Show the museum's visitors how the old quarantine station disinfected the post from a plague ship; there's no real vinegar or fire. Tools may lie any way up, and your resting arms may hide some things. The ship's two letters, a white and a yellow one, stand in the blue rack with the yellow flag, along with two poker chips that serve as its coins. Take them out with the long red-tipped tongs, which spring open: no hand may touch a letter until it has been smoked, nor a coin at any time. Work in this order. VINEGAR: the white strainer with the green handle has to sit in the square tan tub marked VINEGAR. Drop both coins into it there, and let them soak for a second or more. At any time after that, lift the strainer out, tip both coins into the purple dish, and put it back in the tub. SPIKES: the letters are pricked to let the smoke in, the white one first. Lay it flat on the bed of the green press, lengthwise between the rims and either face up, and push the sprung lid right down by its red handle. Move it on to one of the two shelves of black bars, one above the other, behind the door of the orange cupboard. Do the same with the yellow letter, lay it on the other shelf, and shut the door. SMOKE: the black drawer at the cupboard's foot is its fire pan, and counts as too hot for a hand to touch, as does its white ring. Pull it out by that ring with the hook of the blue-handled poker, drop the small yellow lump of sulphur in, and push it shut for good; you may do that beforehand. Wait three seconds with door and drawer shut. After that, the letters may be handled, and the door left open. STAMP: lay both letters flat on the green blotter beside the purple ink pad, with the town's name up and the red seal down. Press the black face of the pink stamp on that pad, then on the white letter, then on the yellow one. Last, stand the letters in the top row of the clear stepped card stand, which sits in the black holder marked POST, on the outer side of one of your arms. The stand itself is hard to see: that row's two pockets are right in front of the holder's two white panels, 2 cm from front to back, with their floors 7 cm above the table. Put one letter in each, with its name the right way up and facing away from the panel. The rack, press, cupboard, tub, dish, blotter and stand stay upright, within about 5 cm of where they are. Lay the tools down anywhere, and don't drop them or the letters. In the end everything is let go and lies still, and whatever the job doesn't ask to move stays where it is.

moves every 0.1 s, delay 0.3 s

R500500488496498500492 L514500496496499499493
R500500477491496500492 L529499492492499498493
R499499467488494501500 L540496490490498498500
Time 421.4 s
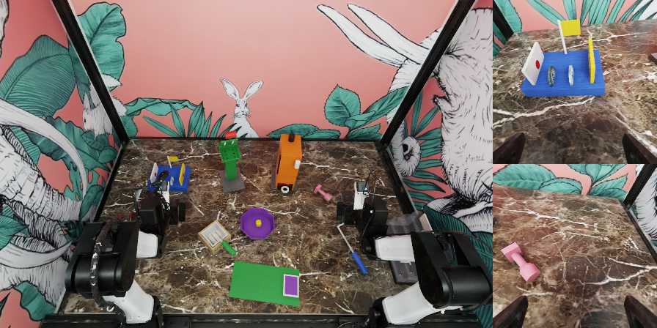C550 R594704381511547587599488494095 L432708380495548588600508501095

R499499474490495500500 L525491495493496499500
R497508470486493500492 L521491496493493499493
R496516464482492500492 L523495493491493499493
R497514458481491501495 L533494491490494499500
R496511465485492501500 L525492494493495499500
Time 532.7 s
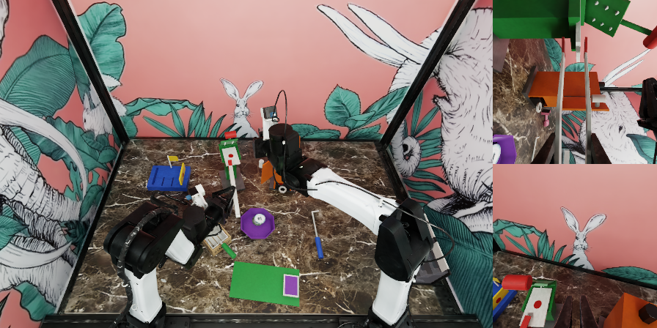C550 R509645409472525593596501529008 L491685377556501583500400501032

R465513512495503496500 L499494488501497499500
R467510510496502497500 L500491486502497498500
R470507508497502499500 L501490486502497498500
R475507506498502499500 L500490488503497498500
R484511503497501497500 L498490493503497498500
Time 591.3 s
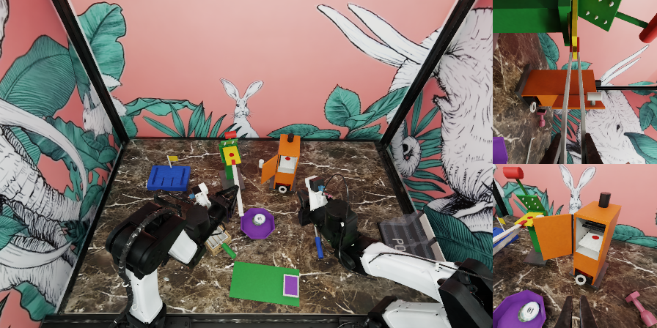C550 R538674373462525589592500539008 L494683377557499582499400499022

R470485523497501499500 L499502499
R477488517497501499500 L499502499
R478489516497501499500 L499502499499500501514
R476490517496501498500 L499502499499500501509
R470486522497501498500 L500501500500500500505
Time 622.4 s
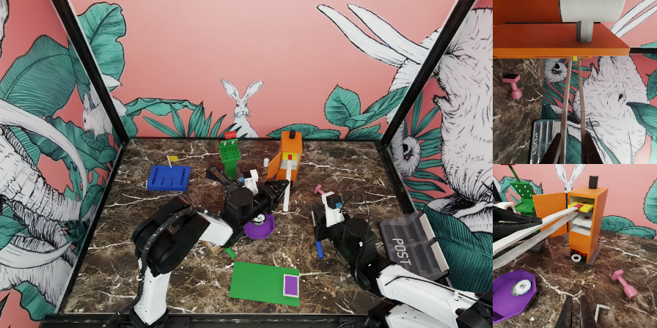C550 R552682363464525590593500537008 L533675377579499562499400500022

L503493507498496500490
L502496507
L501499507
L501500506
L501498507501500499490
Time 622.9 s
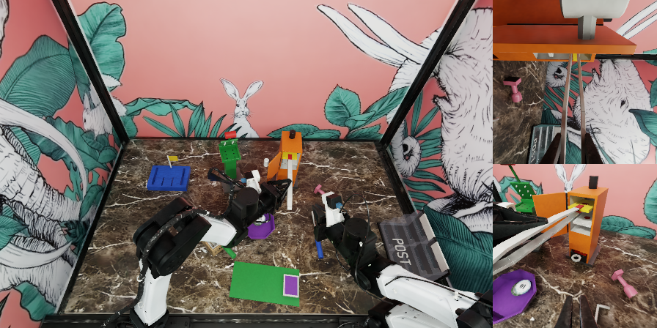C550 R552682363464525590593500537008 L535675378575502566500400503022

L501496509502501499490
L501496509
L501498507
L501499505
L501499505
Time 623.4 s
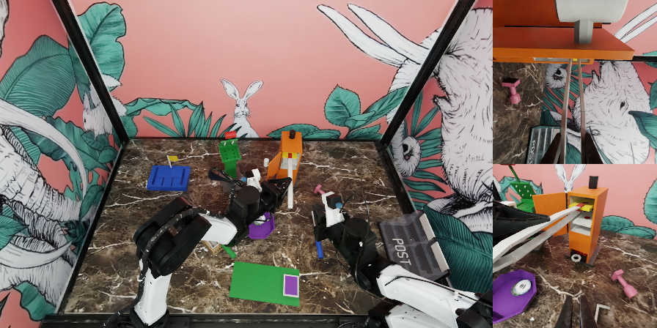C550 R552682363464525590593500537008 L535675379575502566499400503022

L501499505
L501499505
L501500503
hold
hold
L501497499
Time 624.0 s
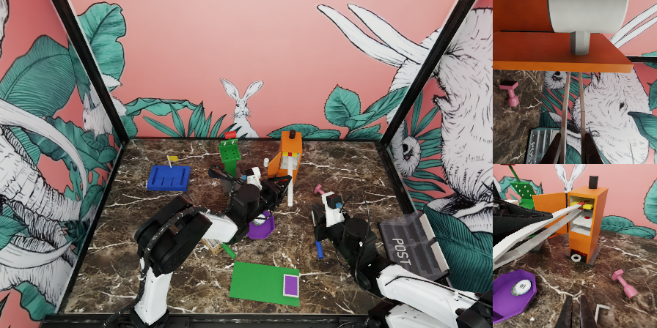C550 R552682363464525590593500537008 L535674381575501566499400503022

L501497499
L501497499
L501497499
L501497499
L501498499
L501499499
L500499500
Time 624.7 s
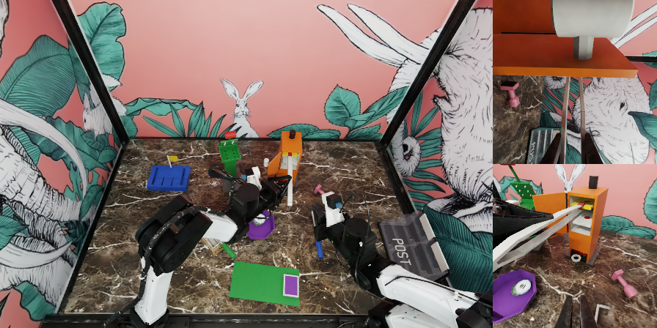C550 R552682363464525590593500537008 L535675381575501566499400502022

L500500500
hold
L500502500
L500505499
L500504499
L500504499
L500503499500500500514
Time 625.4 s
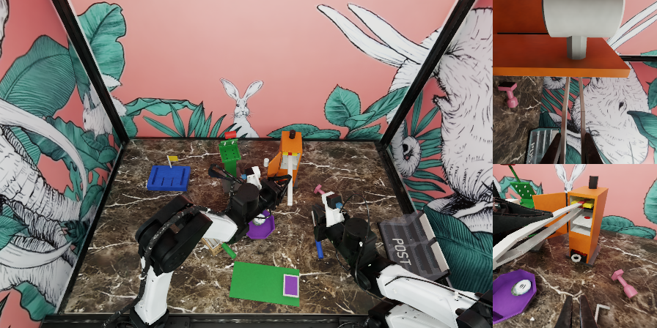C550 R552682363464525590593500537008 L535674381575500566499400501022

L500503499500500500509
L500503499499500501505
L500504499
L500504499
L500504499
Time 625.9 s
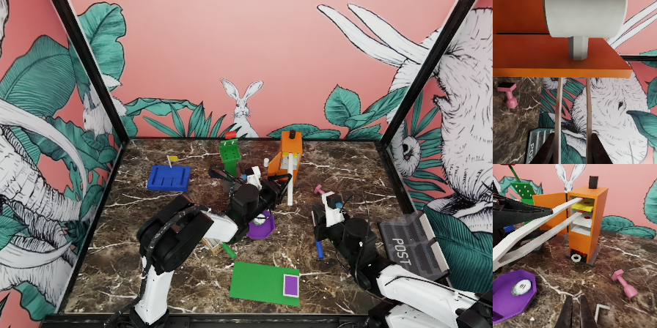C550 R552682363464525590593500537008 L535674381575499566498400501033

L500504499
L500504499
L500504499
L500503499
L500502499
L498499492500500500500
L497495486501499499500
L495493482
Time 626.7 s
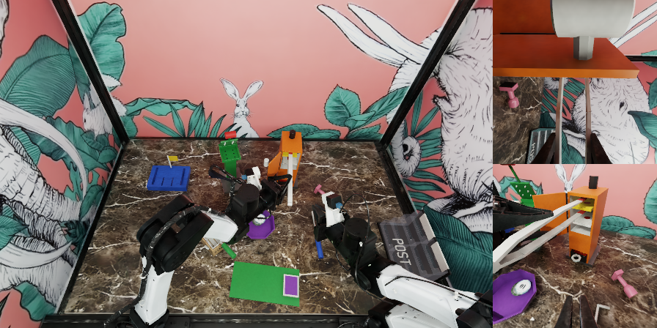C550 R552682363464525590593500537008 L535675381575500566499400502032

L496486481502499497500
L496479480504499496500
L495478479504498495500
L493481469504498495500
L493482461504498495500
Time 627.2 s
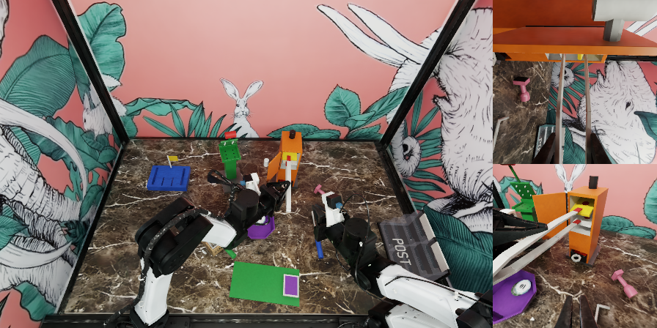C550 R552682363464525590593500537008 L534679377575505566502400505032

L494482467504498495500
L495480467504499495500
L494480466504499494500
L494483467504500495500
R488498508499508501510 L484484473504501495500
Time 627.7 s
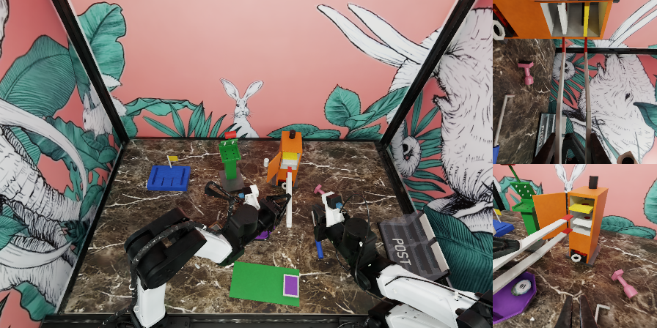C550 R552682363464525590593500537008 L534678364575505566502400504032

R477495516498515501510 L473485481503502495500
R478492517498515501505 L474485487503501496500
R487489519499520502510 L469484496504501495500
R493489518499523503510 L466486501504502495500
R488494519497523501505 L458491503503502497500
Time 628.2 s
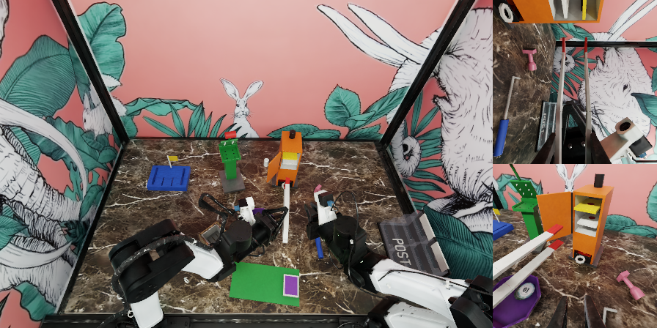C550 R545682364467527590594500535017 L529678353576505565503400504032

R486500518495523500510 L458490501503503497500
R489501517495524499510 L460488499503505497500
R490502515495523499505 L463491497503506498500
R490503514494523498509 L463494498502506499500
R491504512494523497509 L464498498501505499500
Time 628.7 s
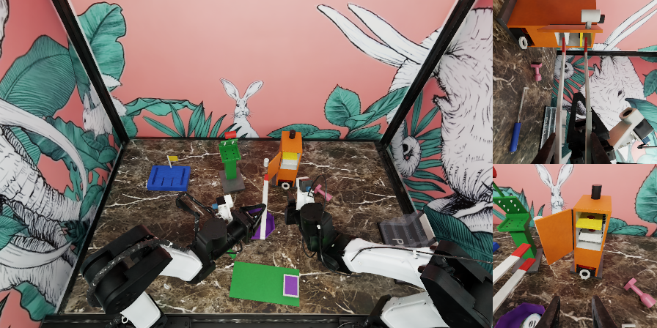C550 R535677373485527595599503515034 L512677356574504567501400504032

R490504512494523497505 L463500499500505500500
R490506510493523496510 L463501499500505500500
R491507510493523495510 L463500498500506500500
R492508508493522494505 L466500496501507500500
R501510500494517492500 L481501492500508500500
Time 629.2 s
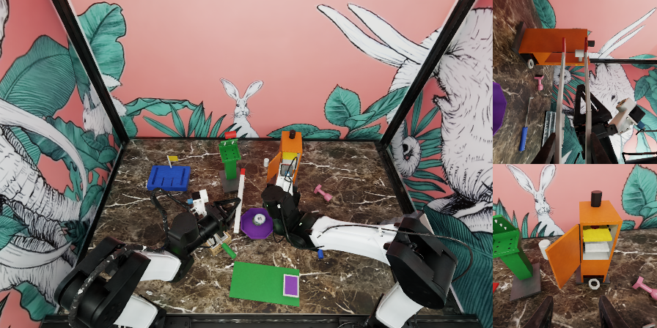C550 R524674382508531595599508489050 L492675360573502568500400503032

R505511496494515491510 L486500492500507500500
R507510495494513491510 L488499494501506500500
R503506498496512492505 L484499497501504500500
R504506497496511492500 L485499498501503500500
R506507495496509491500 L490499497501503500500
